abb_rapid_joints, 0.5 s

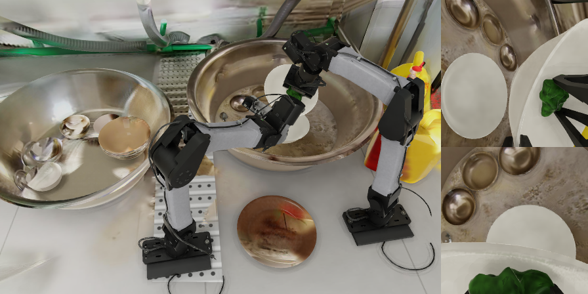R joints 31 103 106 -67 20 62, 386 -134 239, 51 -7 -86, -50 -83 -24, 53. L joints -64 92 67 -6 -37 -88, 298 -49 231, 85 -33 -41, 21 -50 84, 7. Camera -436 254 944, 65 -11 -75, -16 -99 0
T_ROB_R: MoveAbsJ [31.5,102.7,105.7,-67.3,19.6,61.8], vmax, fine, tool0;
T_ROB_R: g_MoveTo 52.6;
T_ROB_L: MoveAbsJ [-63.8,91.6,66.8,-6.3,-37.4,-88.3], vmax, fine, tool0;
T_ROB_L: g_MoveTo 7.0;

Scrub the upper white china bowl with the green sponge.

T_ROB_R: MoveAbsJ [34.0,100.3,99.5,-68.4,13.4,65.0], vmax, fine, tool0;
T_ROB_R: g_MoveTo 49.7;
T_ROB_L: MoveAbsJ [-63.2,92.0,66.9,-5.4,-41.5,-89.2], vmax, fine, tool0;
T_ROB_L: g_MoveTo 0.0;
